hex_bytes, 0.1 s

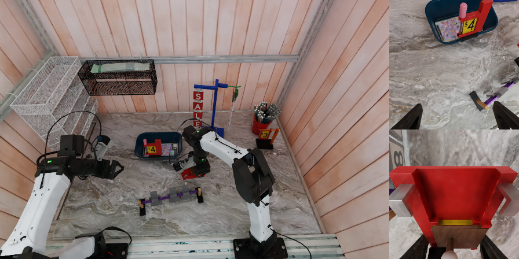R 14 808 424, -7 100 -5, -33 2 94, 61. L -325 681 375, 32 82 47, 93 -18 -32, 86. Camera 893, 0 77 64, 100 0 0

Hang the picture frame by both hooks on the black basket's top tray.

8828177AF8208E481766282685D82675988C83C0D1
